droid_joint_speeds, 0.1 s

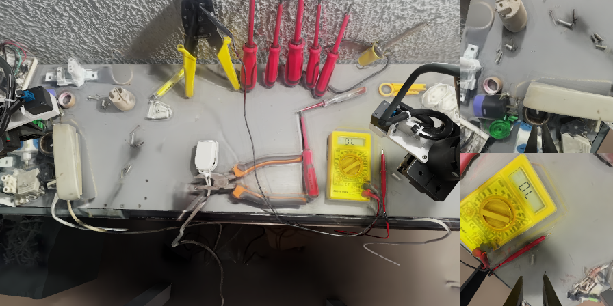R joints 9 113 87 -57 -4 -45, 391 -233 71, 11 10 -99, 81 -58 3, 18. L joints 20 117 95 -65 18 86, 399 398 91, 17 -26 -95, -91 -41 -5, 3. Camera 276 23 609, 21 7 -98, 8 -100 -5

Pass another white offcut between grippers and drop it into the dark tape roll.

[-0.02, 0.05, 0.00, 0.02, 0.06, 0.04, 0.79, 0.03, 0.02, -0.01, 0.06, -0.06, 0.05, 1.00]
